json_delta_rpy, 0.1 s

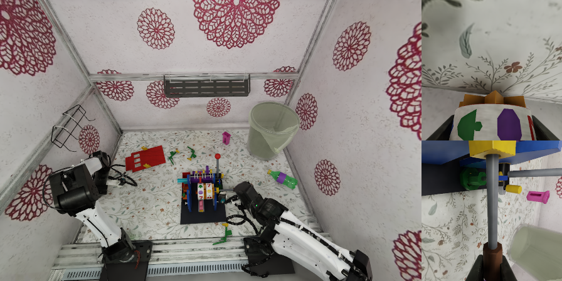R 210 -196 147, 71 13 -69, 70 -1 71, 17. L 285 531 42, -16 48 -86, -96 -29 2, 72. Camera -116 -46 884, 65 -3 -76, -4 -100 0

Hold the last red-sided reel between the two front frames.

{"right": {"grip": 0.15}, "left": {"position": {"x": -0.5, "y": -1.3, "z": -0.2}, "rotation": {"roll": -0.1, "pitch": -0.1, "yaw": 0.0}, "grip": 0.32}}
